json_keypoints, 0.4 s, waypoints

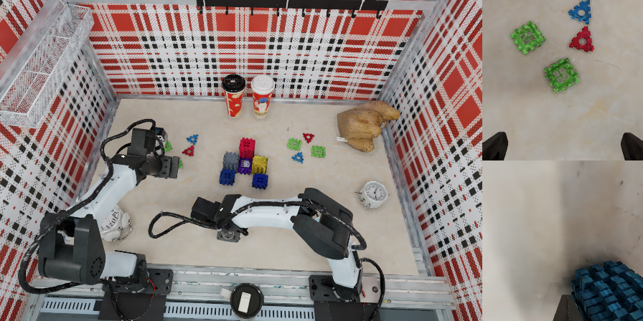R 177 35 24, 31 -2 -95, 94 -11 31, 0. L 339 266 122, 55 -6 -83, -11 -99 0, 92. Camera -169 -8 942, 54 2 -84, 4 -100 0
{"right": {"points": [139.4, 37.0, 138.2, 167.1, 36.1, 21.0, 186.0, 33.9, 27.2]}, "left": {"points": [272.0, 273.4, 221.2, 332.2, 210.5, 121.4, 345.0, 321.6, 121.8]}}

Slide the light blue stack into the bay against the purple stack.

{"right": {"points": [140.0, 36.5, 128.0, 166.6, 32.7, 10.6, 185.5, 30.8, 16.7]}, "left": {"points": [272.0, 273.3, 221.1, 332.1, 210.5, 121.2, 344.9, 321.5, 121.7]}}
